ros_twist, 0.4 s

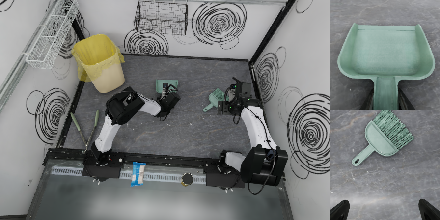R 265 -317 140, 42 0 -91, -1 -100 0, 92. L 399 9 16, 81 1 -58, 3 -100 3, 26. Camera -198 -13 945, 48 2 -88, 6 -100 1

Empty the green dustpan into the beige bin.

right_twist: {linear: {x: 0.000, y: 0.000, z: 0.000}, angular: {x: 0.00, y: 0.00, z: 0.00}}
right_gripper: {position: 0.093}
left_twist: {linear: {x: 0.001, y: 0.000, z: 0.001}, angular: {x: 0.00, y: 0.00, z: 0.01}}
left_gripper: {position: 0.000}
